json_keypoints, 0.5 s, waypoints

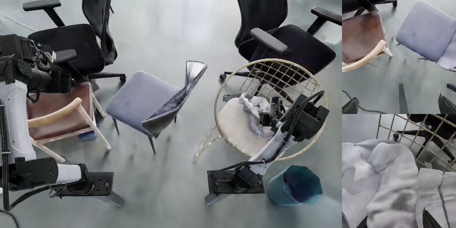R 350 -535 627, 75 -6 -66, -4 -100 3, 55. L 277 349 982, 48 -1 -88, -1 -100 1, 92. Camera -163 -30 1564, 49 -1 -87, -2 -100 0
{"right": {"points": [259.8, -527.9, 706.3, 351.5, -496.8, 626.0, 348.2, -572.2, 628.6]}, "left": {"points": [218.7, 350.5, 1087.2, 276.4, 293.1, 982.7, 277.2, 404.9, 981.6]}}

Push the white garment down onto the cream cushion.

{"right": {"points": [252.7, -517.5, 689.8, 339.6, -466.5, 606.1, 337.2, -571.3, 605.4]}, "left": {"points": [218.7, 350.5, 1087.3, 276.4, 293.1, 982.9, 277.3, 404.9, 981.7]}}
